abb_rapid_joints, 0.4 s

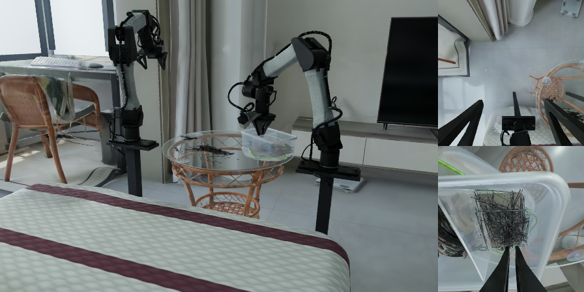R joints 58 107 77 -58 1 -87, 182 -108 58, 2 1 -100, 56 83 2, 9. L joints 13 77 97 -84 6 11, 273 446 300, 44 -1 -90, 1 -100 1, 94. Camera -1223 -476 447, 89 35 -29, 37 -93 1
T_ROB_R: MoveAbsJ [58.3,107.3,76.7,-58.5,0.5,-87.3], vmax, fine, tool0;
T_ROB_R: g_MoveTo 9.3;
T_ROB_L: MoveAbsJ [13.2,77.2,97.0,-84.3,6.2,11.0], vmax, fine, tool0;
T_ROB_L: g_MoveTo 94.0;

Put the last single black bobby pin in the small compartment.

T_ROB_R: MoveAbsJ [58.8,105.2,82.9,-68.2,0.2,-86.8], vmax, fine, tool0;
T_ROB_R: g_MoveTo 7.8;
